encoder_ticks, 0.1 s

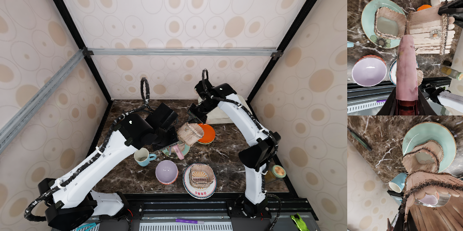R joints 30 120 133 -85 -30 61, 349 -12 248, -2 57 -82, -46 -73 -50, 4. L joints -47 82 95 -75 2 -62, 216 63 289, 31 -38 -87, 17 -88 45, 23. Camera -57 66 794, 64 -2 -77, -1 -100 1
2394,3419,3558,1084,1701,2743,4,1512,2979,3134,1200,2065,1343,23

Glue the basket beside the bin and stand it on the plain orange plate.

2384,3434,3518,1126,1910,2519,0,1654,3026,3122,1195,2057,1542,0
